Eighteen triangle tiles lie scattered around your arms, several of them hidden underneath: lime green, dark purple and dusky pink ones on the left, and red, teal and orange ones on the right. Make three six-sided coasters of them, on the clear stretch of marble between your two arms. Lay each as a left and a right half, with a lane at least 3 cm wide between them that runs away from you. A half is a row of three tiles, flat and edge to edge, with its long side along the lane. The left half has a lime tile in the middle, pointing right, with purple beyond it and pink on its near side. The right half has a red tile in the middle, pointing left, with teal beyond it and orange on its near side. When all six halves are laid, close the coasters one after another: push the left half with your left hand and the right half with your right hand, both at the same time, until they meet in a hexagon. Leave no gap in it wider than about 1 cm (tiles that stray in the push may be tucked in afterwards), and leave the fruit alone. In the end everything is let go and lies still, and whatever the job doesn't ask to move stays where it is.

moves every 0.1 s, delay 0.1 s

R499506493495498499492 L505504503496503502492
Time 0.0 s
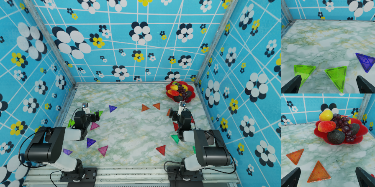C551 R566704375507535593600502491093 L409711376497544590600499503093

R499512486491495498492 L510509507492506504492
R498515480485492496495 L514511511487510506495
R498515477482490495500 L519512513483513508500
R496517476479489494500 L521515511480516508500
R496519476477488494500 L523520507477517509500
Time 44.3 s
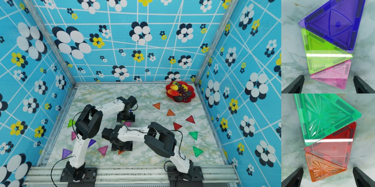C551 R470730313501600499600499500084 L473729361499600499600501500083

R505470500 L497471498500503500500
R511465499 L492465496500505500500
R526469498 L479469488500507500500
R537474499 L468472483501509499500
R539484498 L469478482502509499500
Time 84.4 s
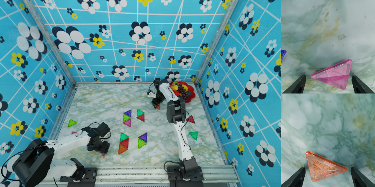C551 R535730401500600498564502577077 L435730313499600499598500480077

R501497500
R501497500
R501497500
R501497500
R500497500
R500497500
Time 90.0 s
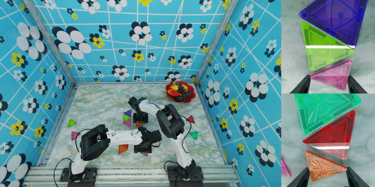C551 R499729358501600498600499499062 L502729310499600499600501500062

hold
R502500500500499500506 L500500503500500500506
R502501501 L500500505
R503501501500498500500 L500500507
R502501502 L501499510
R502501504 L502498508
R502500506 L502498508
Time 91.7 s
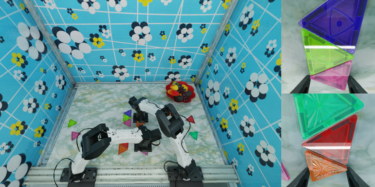C551 R499730360501600498600499501062 L502730312499600499600501500062

R499498502
R499499501
hold
hold
hold
R500499500500499500523 L501498500500500500523
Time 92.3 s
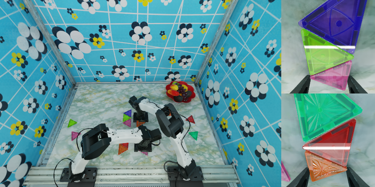C551 R499730360501600498600499501062 L502730312499600499600501500062

R500498500500499500523 L501498500500500500523
R500498500500500500515 L500498500500500500514
R500497500 L499499499
R499488500 L499490499
R499480501 L499481499
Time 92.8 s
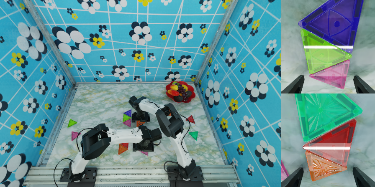C551 R499730360501600498600499502084 L502729312499600499600501500083

R503469500501498500500 L495472500501503500500
R507463498500496500500 L490466501501505500500
R523467493500493500500 L475470503501509499500
R535470491501491501500 L464474507501511498500
R536475490502492502500 L463484507501510499500
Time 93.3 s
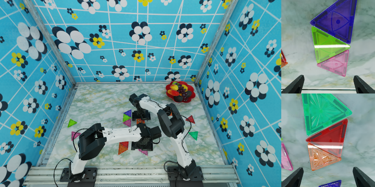C551 R503722360502600498600499507084 L497720313499600499600501493083

R538485488501492501500 L462493507500511500500
R537492488501491501500 L464499505501512500500
R541497487501490501500 L459501505501512499500
R531495492502492502500 L471498506501510497500
R530493494504492503500 L473497508502510496500
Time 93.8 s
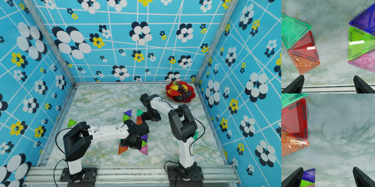C551 R521721355503600494599498514084 L481720315496600497598504483083

R531493493504491503500 L472499508502511496500
R539495489503490502500 L463501507502511498500
R531494492503492502500 L472499506502509498500
R531495493503491502500 L473499507502510497500
R532496492503490502500 L470500507502511497500
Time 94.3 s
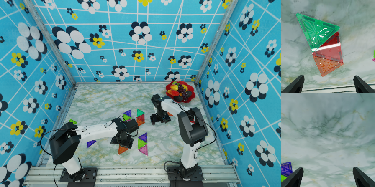C551 R534720353502600496598499521084 L469719317498600498596502473083

R538497488502490502500 L461501507502512498500
R531496490502492502500 L471500506502510498500
R530496491502491502500 L472500506502511498500
R532497490502490502500 L469502507502512498500
R538498487502489501500 L461503506502512499500
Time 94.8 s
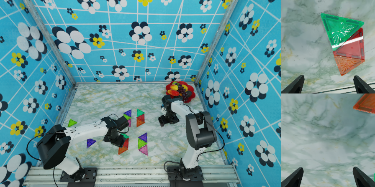C551 R548720350501600496596500530084 L456720320498600498593501464083

R531498489502491501500 L470502505502511499500
R529498489502490501500 L472501505502512499500
R531500489502489502500 L468502506502513499500
R537501486501489502500 L460503506501513499500
R530500489502491502500 L469502504502511499500
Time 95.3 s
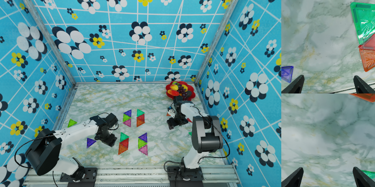C551 R564721346501600496593500536084 L441720323499600498590500456083

R528500490502490501500 L471502504502513499500
R529501489502489501500 L468503503501514500500
R535502487502488501500 L461504504501513500500
R529501488501491501500 L470503503501512500500
R527501489502489501500 L470504502501514500500
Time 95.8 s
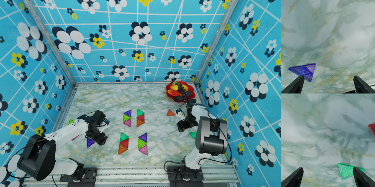C551 R580722343501600497591501542084 L427720326499600498586500448083

R526500489502488501500 L469505502501515500500
R526501489501488502500 L466506502501514500500
R524502489501489502500 L471507502501515500500
R516504491501488502500 L479507503502516499500
R511505494501489502500 L483507502502514500500
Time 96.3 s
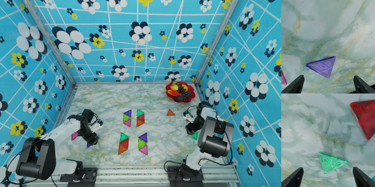C551 R591722340501600499586500552084 L416721326499600497578499438083

R508506495500490502500 L487508502502512500500
R504506495500493502500 L491507501501510500500
R501508496499494502500 L494509501501508500500
R499509497500495502500 L496512500501507500500
R498512496499496503500 L497514500501506500500
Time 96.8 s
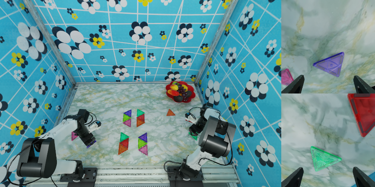C551 R595723340502600500581499559084 L412722327500600498571499430083

R498513495499496502500 L497514499501505500500
R497513494499497503500 L497513501501504500500
R496511494499498503500 L497510501501503500500
R495508494499499503500 L498508501
R494507494499499503500 L499506499
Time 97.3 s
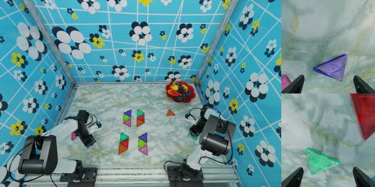C551 R596725340502600500579498562084 L411725327500600498568498426083

R493506493499499503500 L499505499
R493506493499500503500 L499505498
R493506493498500503500 L499505498
R494504495 L500504498
R496502498 L500502500
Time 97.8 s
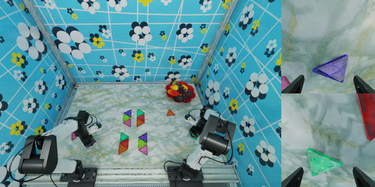C551 R596726339501600499578499562084 L411726327500600498567498426083

R496501498
R497501498
R498500499
hold
hold
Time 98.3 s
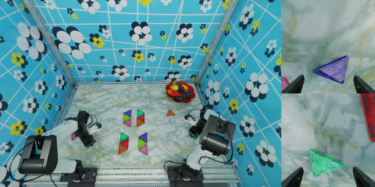C551 R595727339500600499578501562084 L411726327500600498567499426083

R501502497500501500492 L499502499500500500493
R503504496500502500492 L499505499500500500493
R504505496500502500495 L499505499
R504505500 L499506500
R504506503 L499507501
R503506503 L499507501
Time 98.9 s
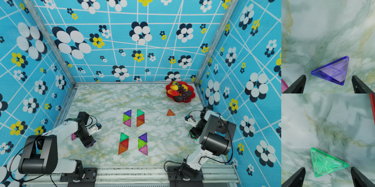C551 R595728337499600498579502561077 L411728327500600498567499426077

R503505503 L500505501
R503503503 L500503502
R503501503 L500502501
R502501502
R502501502
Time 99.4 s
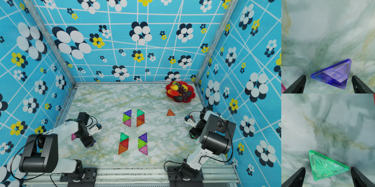C551 R595729337499600498579502561077 L411729327500600499567499426077

R502500502
R502500502
R502500502
hold
hold
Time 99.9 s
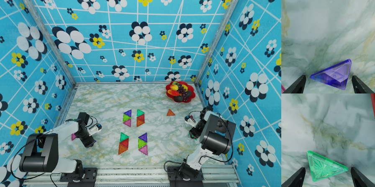C551 R595730338499600499579501561077 L411730327500600498567499426077

hold
hold
R500500500500500500473 L500500500500500500472
R500499500500500500473 L500500500500500500472
R500499500500500500485 L500499500500500500486
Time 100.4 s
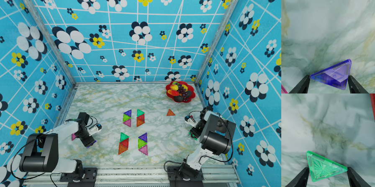C551 R595730338499600499579501561062 L411730327500600498567499426062

R500499500500500500489 L500499500500500500489
R500489500500500500489 L500490500500500500489
R500479500500500500489 L500481501500500500489
R494471500500503500490 L506475503501496500490
R488464501501506499490 L512471507502493500490
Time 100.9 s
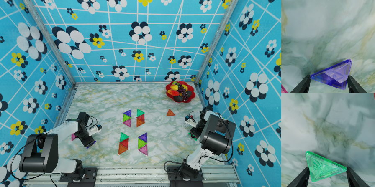C551 R595728337498600497580503561062 L411727326500600498568499426062

R474469501502509499490 L518477507502488500490
R462478499502511499490 L523484505500485500490
R463487497501511499490 L519489503500485500490
R460494493500513500490 L518492505500484500490
R460496492500515500490 L518494506500483500490
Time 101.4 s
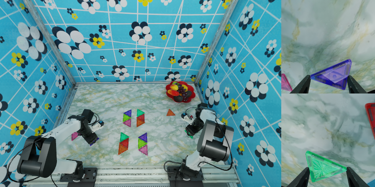C551 R584721337499600499585501553062 L418723328500600499576500435062

R458496494500514500490 L520494507501483500490
R457496495501515499490 L521494508501483500490
R457498495501516499490 L521494509502482500490
R458499495501516499490 L520494510501483500490
R459498496502517499490 L521494509502483500490
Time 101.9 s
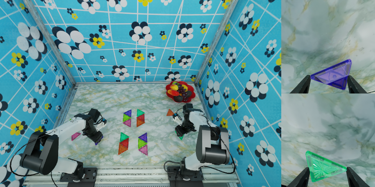C551 R566722335499600497590502544062 L425723329499600498586500448062

R458498497503517499490 L522494510502483500490
R459497498503517499490 L521494509502483500490
R459497498503517499490 L521495510502483500490
R459497499503518500490 L522495510502482500490
R459497499503517500490 L522495510502483499490
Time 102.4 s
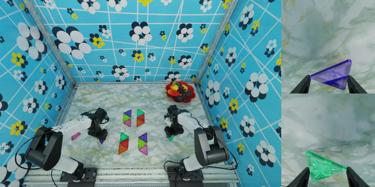C551 R549722332500600496595501531062 L433723331499600497593500464062

R458498501503517500490 L523496511502482499490
R459499503503517500490 L523498511502482499490
R462498506504517500490 L523498510502484499490
R468501508505516501490 L521501509502484499490
R474503508505515501490 L518503509503485499490
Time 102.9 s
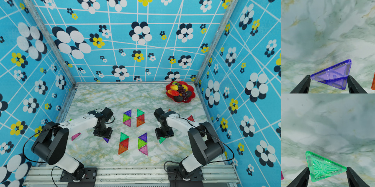C551 R534724329502600495599499517062 L440724332498600497598501481062

R479505508504514501490 L516504509503486499490
R482504509504511501490 L515503509503488499490
R486501509504508502490 L512500508503491499490
R489500510505506502490 L509500508503493499490
R491501509505505502490 L508501508503494499490
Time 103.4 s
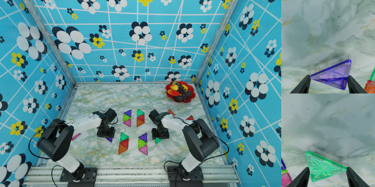C551 R530727329502600495600498505062 L443727333498600497600501493062

R492504508504505501490 L506504507502494499490
R493507506503505501490 L506506505502494499490
R494508504502504500490 L505507504502494499490
R495506503502503500490 L504505502501495500490
R496503501 L503504500500497500490
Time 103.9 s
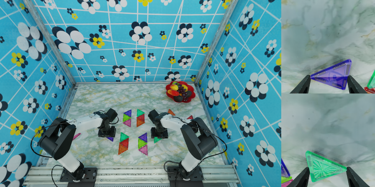C551 R529729331501600496600499500062 L444729335499600499600501499062

R497501501 L502501500
R498501500 L502500500
R498501500 L502500499
R498501500 L502500499
R498500500 L502500499
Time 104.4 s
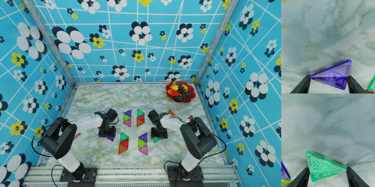C551 R529730331501600497600499498062 L444729335499600499600501500062

hold
hold
hold
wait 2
R500498500501498501506
R500497500501496501500
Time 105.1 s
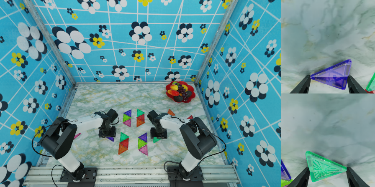C551 R528730331501600498600499498062 L445729335499600499600501501062

R500496502500496500500
R501496504500497500500
R501497504
R500498504
R501499504
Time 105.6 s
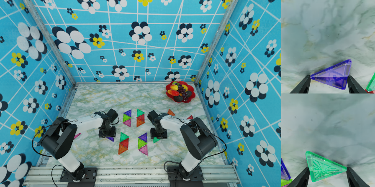C551 R528730331501600499600499501062 L445729335499600499600501501062

R501500504
R501500504
R501499503
R501499503
R502499503
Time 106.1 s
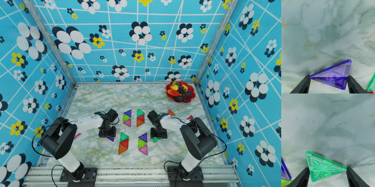C551 R528730331500600499600500501062 L445729335499600499600501501062

R501499502
R500499502
R500499502
R500499502
hold
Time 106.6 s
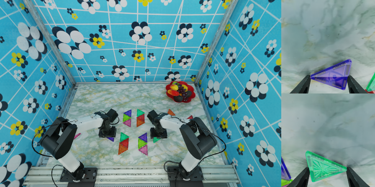C551 R528730332501600498600499503062 L445729335499600499600501501062

hold
hold
R500499502500500500523 L500499501500500500524
R500499501500500500523 L500499501501500500524
R499498501501500500515 L500499501501500500516
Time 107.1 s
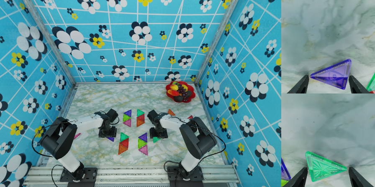C551 R528730332501600498600499502083 L445729335499600499600501501083

R499498501
R499497501 L500498500
R499497501 L500498500
R499488501 L500489500
R499479501 L500480501
R505474504501504501500 L494473504
R512472506501509501500 L488470506
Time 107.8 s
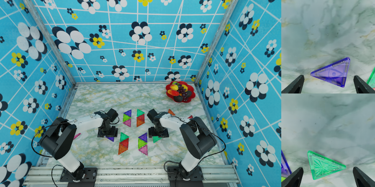C551 R528727333500600498600500502084 L445726335500600499600500500083

R522479508500516500500 L477478507
R526486509500521500500 L469486507
R528492510500524500500 L466493507498500501500
R527494511500525500500 L467495508
R526494513501525501500 L468496510
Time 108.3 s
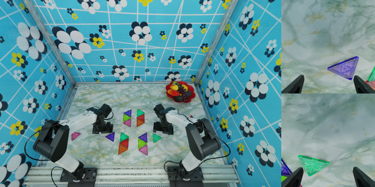C551 R538723338501600498597499477084 L435722339500600499600501503083

R525494514502525501500 L468496510
R525496514501526500500 L468496511500502500500
R525497514501526500500 L468496511
R525498515500526500500 L469496511
R526500513499526500500 L469498511
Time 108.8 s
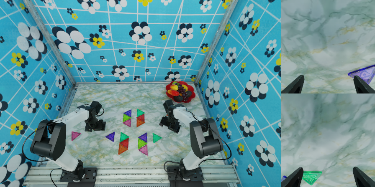C551 R549721344500600500585500447084 L422721344500600500600500505083

R526501513499526500500 L469499511
R526501512499526500500 L468500511499502500500
R526500513499526500500 L468500511
R526500513500526500500 L469499511
R526500513500526500500 L469500511
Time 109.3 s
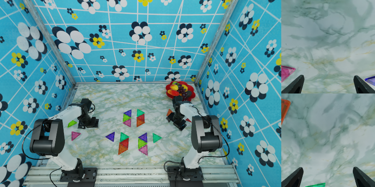C551 R561721351500600500564500423084 L410721348500600500600500506083

R525501512499526500500 L469499511
R526501513499527501500 L469500510499502500500
R526501513499527501500 L469500510
R526500512499527501500 L469500510
R525500512499527500500 L468500510
